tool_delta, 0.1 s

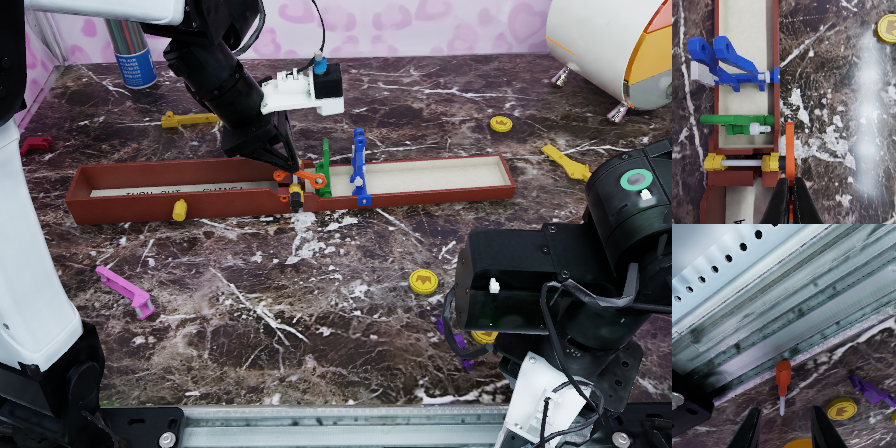R 177 479 250, -1 99 12, -84 -7 54, 31. L -66 438 532, 47 88 4, 6 1 -100, 5. Camera 540, -2 72 70, 100 2 0

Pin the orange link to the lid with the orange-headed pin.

R497496500502499500499 L500500500500500500495
